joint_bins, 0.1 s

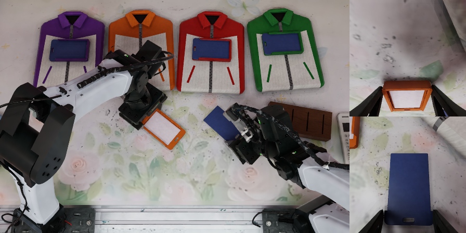R joints 26 73 17 2 -12 -15, 224 -156 14, 42 43 -80, 71 -70 0, 66. L joints -34 115 75 -51 12 -84, 274 79 19, -13 -16 -98, 77 -64 0, 66. Camera 1 -2 872, 30 1 -95, 0 -100 -1

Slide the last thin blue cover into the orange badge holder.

128 124 131 120 128 128 163 128 128 128 128 128 128 157
